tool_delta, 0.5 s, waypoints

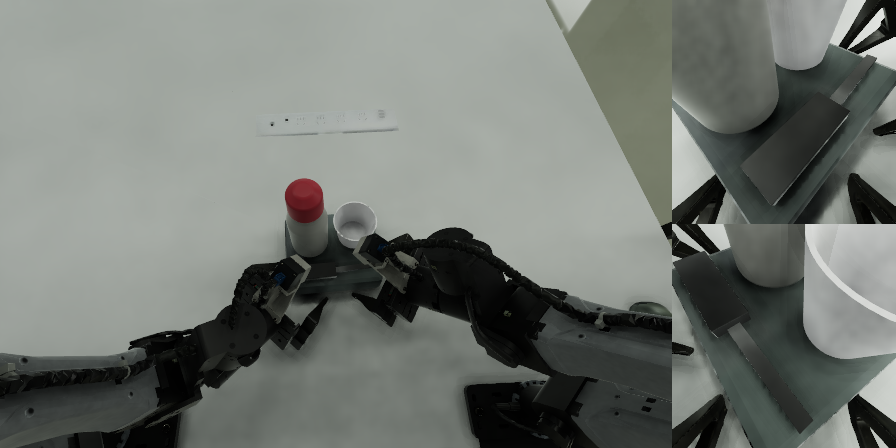R 72 528 160, -64 65 40, 48 -7 88, 91. L -47 530 138, 55 49 68, 76 4 -65, 91. Camera 554, 2 90 43, 100 -2 0

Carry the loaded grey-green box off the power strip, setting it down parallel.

R480499450501494502502 L487494446502494499502
